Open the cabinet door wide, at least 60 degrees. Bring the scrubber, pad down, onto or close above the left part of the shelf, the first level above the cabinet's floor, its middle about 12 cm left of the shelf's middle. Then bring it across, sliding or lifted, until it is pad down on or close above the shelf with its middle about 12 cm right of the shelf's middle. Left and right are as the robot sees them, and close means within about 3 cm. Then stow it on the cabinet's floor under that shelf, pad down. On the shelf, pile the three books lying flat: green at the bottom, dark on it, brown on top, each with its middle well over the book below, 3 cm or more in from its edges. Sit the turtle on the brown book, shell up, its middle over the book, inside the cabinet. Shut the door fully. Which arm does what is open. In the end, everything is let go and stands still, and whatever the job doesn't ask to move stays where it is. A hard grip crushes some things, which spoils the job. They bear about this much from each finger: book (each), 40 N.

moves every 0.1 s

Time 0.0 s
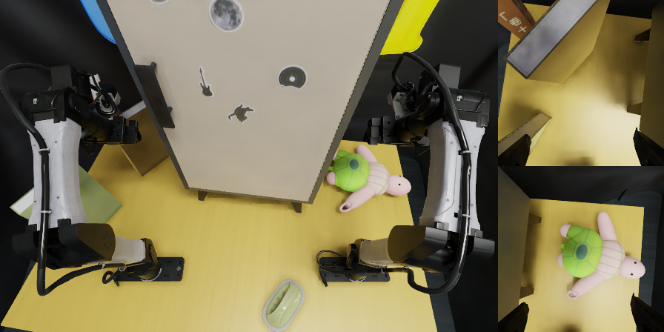C557 R586637363498589545600504497092 L409638362501588547600500499092

R503506506497499500478 L508500487502500500500
R505512512495499500478 L515499474503500500500
R506514516494498500490 L519496468505500501500
R508513517495498500500 L521494466507499500500
R509510518496498499500 L522499466506499500500
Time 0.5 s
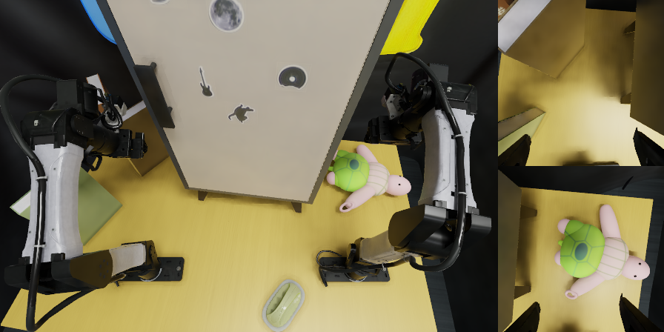C557 R587644367496594535600505498071 L416638352502586551600501494092

R510508519497497498500 L522503467504498499500
R512509522497497498500 L521504467504497498500
R514511523497497497500 L520506466504497497500
R513510522497497497500 L515506470504496497500
R514513523496496497500 L513507471504496497500
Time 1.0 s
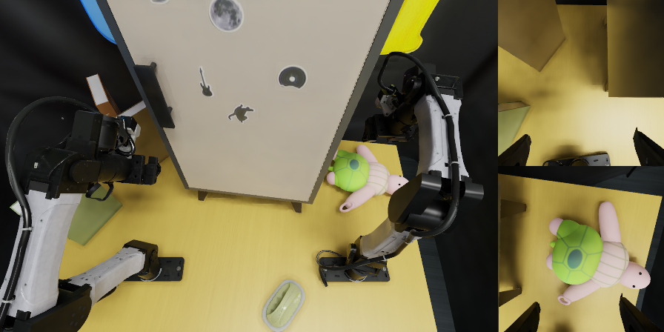C557 R590653375495597525600504502071 L428640338508582556599500487092

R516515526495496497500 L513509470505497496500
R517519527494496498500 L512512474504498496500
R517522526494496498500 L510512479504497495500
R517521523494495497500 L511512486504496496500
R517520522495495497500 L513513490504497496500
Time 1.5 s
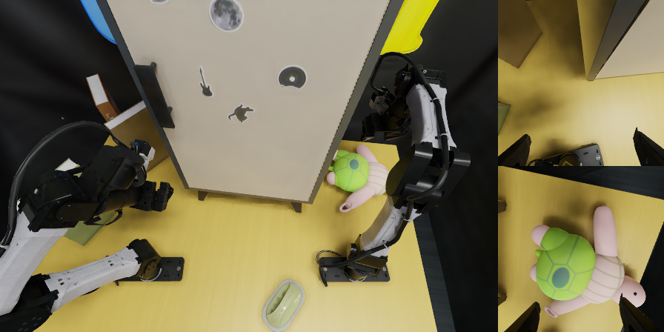C557 R595664384496599513600504507071 L437646327517581557597497475092

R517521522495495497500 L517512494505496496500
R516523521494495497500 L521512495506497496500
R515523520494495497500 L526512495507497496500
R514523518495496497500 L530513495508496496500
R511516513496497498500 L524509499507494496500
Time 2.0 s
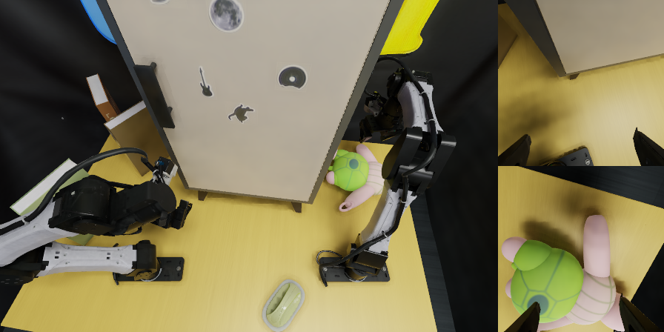C557 R600676392497600503599502512071 L449652321523578558593498465092

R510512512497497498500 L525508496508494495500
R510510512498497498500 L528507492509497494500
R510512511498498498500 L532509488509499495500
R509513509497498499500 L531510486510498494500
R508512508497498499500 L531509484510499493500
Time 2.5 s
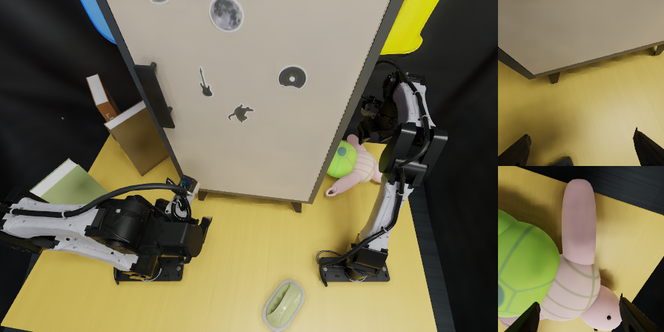C557 R602683396498600498599502515071 L462658315527573563591501459092

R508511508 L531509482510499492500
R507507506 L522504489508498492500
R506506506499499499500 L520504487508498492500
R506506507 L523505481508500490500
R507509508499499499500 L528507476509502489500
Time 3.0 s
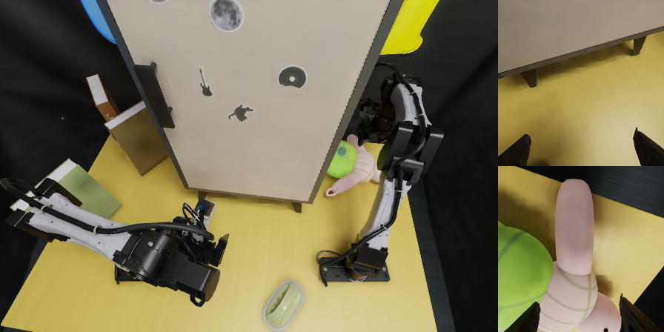C557 R603687397499600495599502517071 L473662306534566567589501454092

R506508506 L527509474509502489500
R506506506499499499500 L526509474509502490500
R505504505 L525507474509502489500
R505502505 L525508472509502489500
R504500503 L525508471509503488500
